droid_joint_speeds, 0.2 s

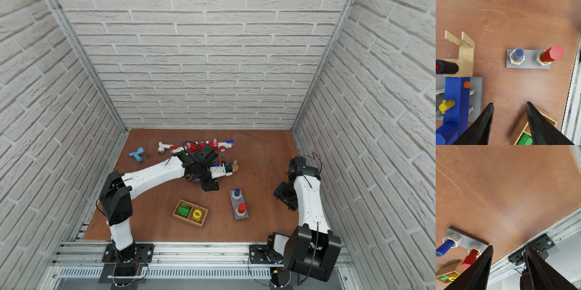R joints -15 69 57 -79 1 30, 172 -355 130, 0 0 -100, -71 -70 0, 50. L joints -50 108 92 -51 12 25, 259 -58 139, 9 -43 -90, -98 -21 0, 49. Camera -140 -73 889, 64 1 -77, 1 -100 0

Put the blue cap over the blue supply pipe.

[0.00, 0.00, 0.00, 0.00, 0.00, 0.00, 0.43, 0.38, -0.32, -0.26, 0.14, -0.44, -0.71, 0.43]
